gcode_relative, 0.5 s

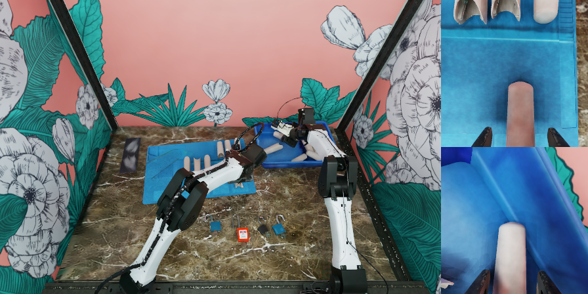R 657 -253 31, 59 26 -76, 75 -51 41, 43. L 426 -17 43, 47 3 -88, 12 -99 3, 51. Camera -119 64 891, 64 -1 -77, -1 -100 1

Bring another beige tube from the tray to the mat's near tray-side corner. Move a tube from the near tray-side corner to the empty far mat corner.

T1 G91 G1 X-1.6 Y-2.5 Z-9.7 A-0.1 B1.1 C-0.1 S31.7
T2 G91 G1 X-3.9 Y0.8 Z-16.4 A1.2 B1.5 C-0.2 S50.2
